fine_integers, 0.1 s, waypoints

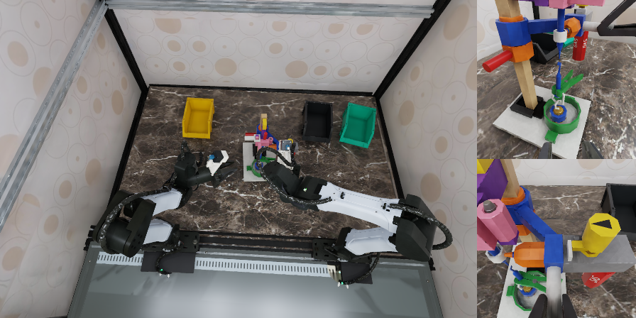R 265 -68 190, 87 6 -49, 6 -100 -2, 12. L 253 95 143, 44 -87 -23, -89 -45 0, 26. Camera -156 48 978, 46 3 -89, 5 -100 0
26480,-6779,19016,-26703,-668,-15575,1182,25275,9454,14299,17494,-10709,13879,2593

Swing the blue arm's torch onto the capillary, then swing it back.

27327,-7714,18978,-25594,-3609,-15100,0,25285,9568,14323,17469,-10708,13920,2650
